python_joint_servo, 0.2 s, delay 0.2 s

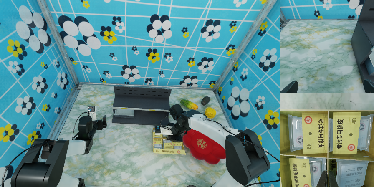R joints 25 100 66 -49 -15 -64, 283 -129 51, -1 27 -96, 100 0 -1, 2. L joints -1 89 22 43 -2 -2, 388 304 82, 92 2 -40, 3 -100 1, 93. Camera -51 45 797, 67 0 -74, 3 -100 3
right.servo_j([0.433, 1.751, 1.154, -0.859, -0.255, -1.125])
right.gripper.move(0.002)
left.servo_j([-0.024, 1.550, 0.385, 0.755, -0.040, -0.033])
left.gripper.move(0.093)

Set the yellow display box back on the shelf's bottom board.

right.servo_j([0.437, 1.731, 1.231, -0.956, -0.245, -1.111])
right.gripper.move(0.000)
